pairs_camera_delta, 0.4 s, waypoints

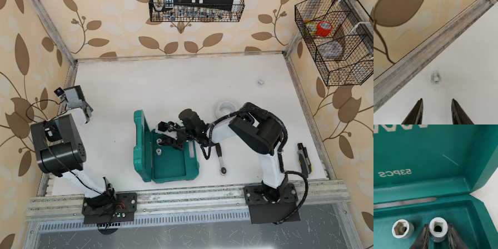R -106 70 971, -86 24 44, 1 -87 50, 23. L -484 -55 992, -55 -7 83, 65 -66 37, 35. Camera 917, 0 -49 -87

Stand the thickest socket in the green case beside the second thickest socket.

R: position x=+4 y=+5 z=+9 rotation rx=+0.0 ry=+2.2 rz=-0.3 grip=+13 | L: position x=+0 y=+0 z=+0 grip=+1
